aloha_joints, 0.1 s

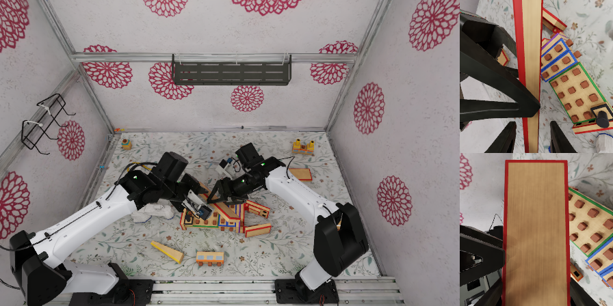R joints 31 92 74 -49 -49 21, 234 -13 198, -16 78 -60, 29 -55 -79, 63. L joints -42 79 72 -47 13 88, 240 35 217, 28 -54 -79, -62 53 -59, 36. Camera -130 -65 890, 63 1 -77, 0 -100 -1
[-0.726, 1.379, 1.251, -0.818, 0.228, 1.538, 0.40, 0.545, 1.605, 1.293, -0.852, -0.856, 0.367, 0.69]

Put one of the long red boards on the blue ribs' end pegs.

[-0.729, 1.392, 1.244, -0.788, 0.224, 1.531, 0.39, 0.545, 1.605, 1.293, -0.851, -0.856, 0.367, 0.24]
